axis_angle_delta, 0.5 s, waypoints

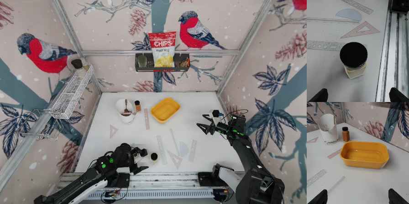R 286 -240 219, 61 74 -27, 77 -64 -2, 80. L 88 113 109, 20 -76 -61, -97 -26 1, 77. Camera -123 63 880, 65 -1 -76, -1 -100 0

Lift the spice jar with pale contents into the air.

right position: 0.0 0.0 0.0; gripper: 8.0
left position: 1.5 -4.0 -5.5; rotation: 0.01 -0.04 1.00 13.8; gripper: 7.6
